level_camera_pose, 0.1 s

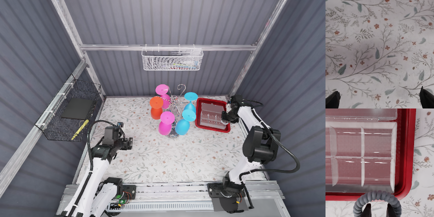R 434 768 532, 7 95 31, 98 0 -21, 17. L -236 732 366, 5 78 62, 100 0 -8, 91. Camera 878, 0 77 64, 100 0 0
R609692383507595531598500479017 L441683341505578562600500492091

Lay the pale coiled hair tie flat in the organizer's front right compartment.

R608685384508592537598500479058 L441683341505578562600500492092
